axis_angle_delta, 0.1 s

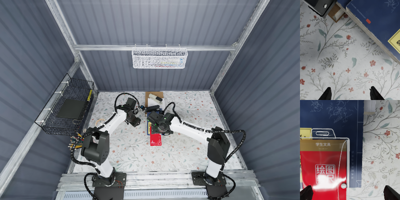R 274 -26 128, 32 -2 -95, -1 -100 2, 92. L 352 153 107, 23 -25 -94, -72 -69 1, 51. Camera -98 55 913, 63 -1 -78, -1 -100 0

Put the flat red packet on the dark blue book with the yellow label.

right position: -0.2 -3.3 1.3; rotation: 0.54 -0.47 0.70 1.1; gripper: 9.3
left position: 0.0 0.0 0.0; gripper: 5.2
